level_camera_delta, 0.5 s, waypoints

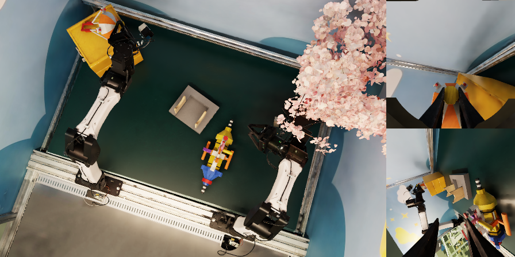R 227 1216 153, -72 44 53, 17 86 -49, 48. L -261 1102 526, -16 18 97, 35 93 -12, 26. Camera 1404, 0 99 13, 100 0 0

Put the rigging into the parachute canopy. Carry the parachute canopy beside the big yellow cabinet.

R500500500500500500501 L489482490506495497474
